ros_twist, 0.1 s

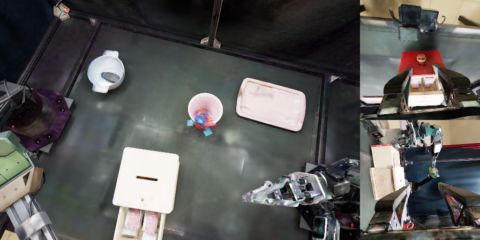R -73 -185 225, -50 87 -1, 0 1 100, 58. L -273 26 97, 24 1 -97, -13 99 -2, 41. Camera -116 -45 723, 32 9 -94, 27 -96 0

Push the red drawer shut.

right_twist: {linear: {x: 0.000, y: 0.000, z: 0.000}, angular: {x: 0.00, y: 0.00, z: 0.00}}
right_gripper: {position: 0.058}
left_twist: {linear: {x: 0.061, y: 0.001, z: -0.025}, angular: {x: 0.06, y: -0.14, z: 0.02}}
left_gripper: {position: 0.042}
